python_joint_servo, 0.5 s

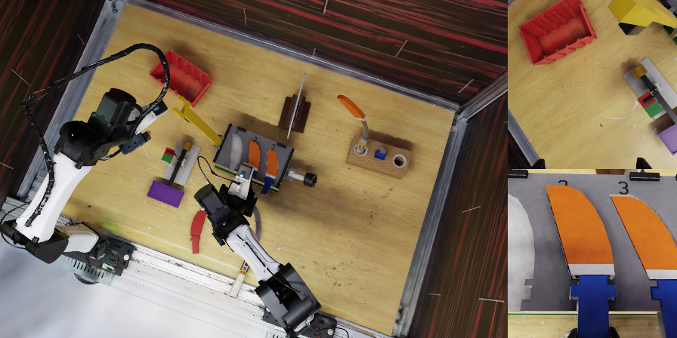R joints 57 101 59 -20 42 49, 301 -40 93, 75 -6 -66, -5 -100 3, 18. L joints -15 84 101 -78 -4 28, 317 237 311, 48 -5 -88, -59 -76 -28, 55. Camera 69 -144 1469, 20 7 -98, 33 -94 0
right.servo_j([0.993, 1.764, 1.027, -0.344, 0.725, 0.847])
right.gripper.move(0.018)
left.servo_j([-0.260, 1.462, 1.758, -1.364, -0.067, 0.497])
left.gripper.move(0.055)

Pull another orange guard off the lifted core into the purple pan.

right.servo_j([0.993, 1.741, 1.044, -0.364, 0.732, 0.855])
right.gripper.move(0.000)
left.gripper.move(0.056)
